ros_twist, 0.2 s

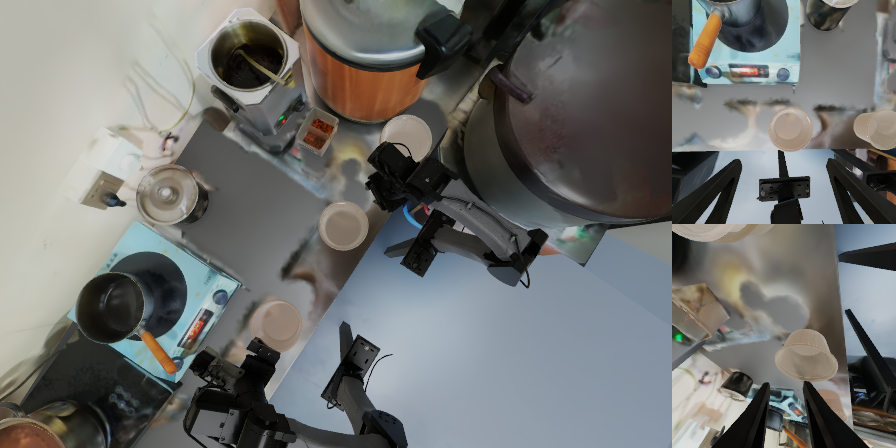R 223 -225 185, 32 13 -94, -88 41 -24, 37. L 262 262 295, 41 -9 -91, 0 -100 10, 92. Camera 205 -9 1055, 7 -11 -99, -85 -53 0

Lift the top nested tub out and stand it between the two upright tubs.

right_twist: {linear: {x: -0.066, y: -0.263, z: 0.025}, angular: {x: -0.30, y: 0.01, z: -0.79}}
right_gripper: {position: 0.036}
left_twist: {linear: {x: 0.000, y: 0.000, z: 0.000}, angular: {x: -0.01, y: 0.00, z: 0.00}}
left_gripper: {position: 0.092}
